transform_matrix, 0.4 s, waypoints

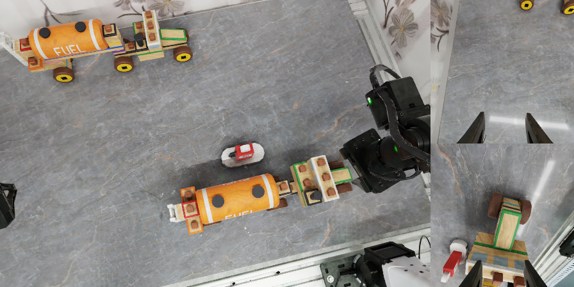R 214 -287 146, 1 9 -100, -96 -27 -4, 46. L 297 359 235, 50 5 -87, 10 -100 0, 46. Camera 162 7 759, 26 -6 -96, -22 -98 0
right matrix: 0.269 -0.963 0.015 0.214 -0.960 -0.267 0.085 -0.287 -0.078 -0.037 -0.996 0.146; gripper: 0.046
left matrix: 0.862 0.098 0.498 0.297 0.085 -0.995 0.048 0.359 0.500 0.001 -0.866 0.235; gripper: 0.046

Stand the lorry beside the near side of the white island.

right matrix: 0.025 -1.000 0.004 0.211 -1.000 -0.025 0.006 -0.292 -0.006 -0.004 -1.000 0.122; gripper: 0.047
left matrix: 0.861 0.098 0.498 0.297 0.085 -0.995 0.049 0.359 0.501 0.000 -0.866 0.234; gripper: 0.047
